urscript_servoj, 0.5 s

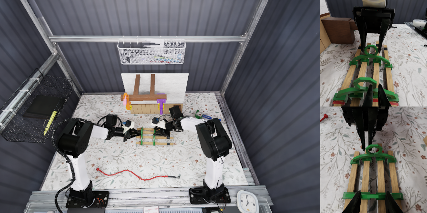R joints 22 111 64 -13 -48 -52, 346 -34 72, 5 81 -58, 100 -5 1, 34. L joints -12 116 51 18 72 45, 338 68 67, 1 -97 -24, -100 -1 3, 6. Camera -131 -53 891, 64 -2 -77, -2 -100 0
servoj([0.3781, 1.9311, 1.1126, -0.2227, -0.8310, -0.9118]) # right
rq_move(161) # right
servoj([-0.2084, 2.0290, 0.8858, 0.3117, 1.2507, 0.7816]) # left
rq_move(240) # left

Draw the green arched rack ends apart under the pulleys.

servoj([0.3465, 1.9585, 1.1542, -0.2894, -0.8754, -0.9731]) # right
rq_move(255) # right
servoj([-0.1663, 2.0561, 0.9499, 0.1270, 1.3254, 0.9349]) # left
rq_move(255) # left
